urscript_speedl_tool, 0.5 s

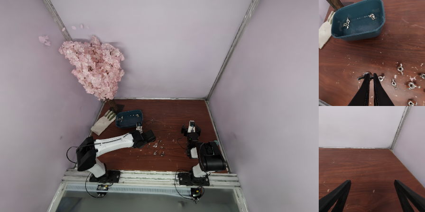R 245 820 456, 16 22 96, 99 -7 -15, 93. L -171 809 357, -24 79 56, 97 20 13, 9. Camera 930, -1 77 63, 100 1 0

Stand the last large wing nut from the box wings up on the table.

speedl(in_tool([0.000, 0.000, 0.000, 0.00, 0.00, 0.00]), a=5) # right
rq_move(2) # right
speedl(in_tool([-0.104, 0.056, -0.030, -0.08, 0.05, 0.03]), a=5) # left
rq_move(255) # left
